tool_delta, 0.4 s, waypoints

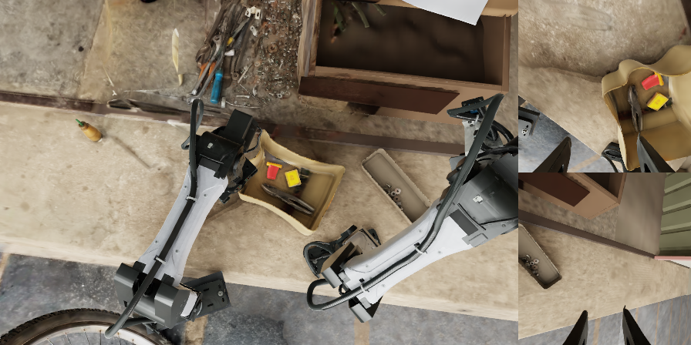R 406 575 190, 56 70 43, 77 -63 2, 30. L -59 785 205, 4 100 6, 70 -7 71, 59. Camera 972, 0 96 28, 100 0 0

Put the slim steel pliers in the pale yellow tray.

R500500500500500500499 L502494487497503504501
